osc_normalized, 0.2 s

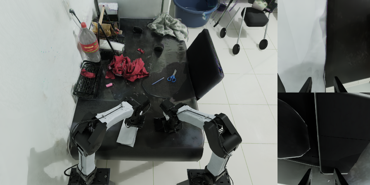R 250 -130 22, -6 3 -100, 21 -98 -5, 36. L 266 69 58, -2 -7 -100, -25 -97 7, 37. Camera -88 39 976, 54 2 -84, 1 -100 -1

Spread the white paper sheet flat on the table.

[0.000, 0.000, 0.000, 0.000, 0.000, 0.000, 0.25, -0.002, 0.004, -0.037, 0.000, 0.000, 0.000, 0.23]
